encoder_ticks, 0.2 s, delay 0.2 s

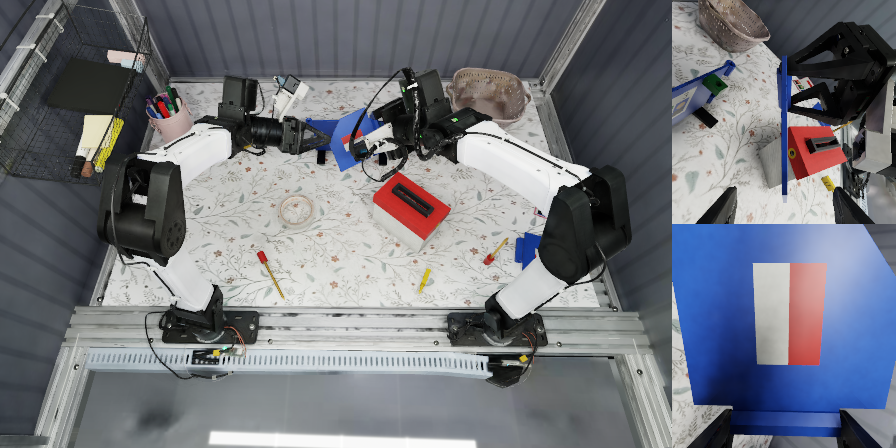R joints 32 91 73 -23 -2 -92, 388 -58 194, 62 44 -66, 54 37 75, 60. L joints -13 96 65 -10 64 -3, 357 70 202, 12 -95 -29, -72 -29 63, 57. Camera -196 23 840, 47 2 -88, 1 -100 -1
2412,3089,2875,1789,2024,997,60,1905,3141,2790,1930,2782,2014,57

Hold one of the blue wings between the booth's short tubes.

2412,3085,2875,1796,2025,1002,19,1892,3145,2784,1951,2773,1999,58
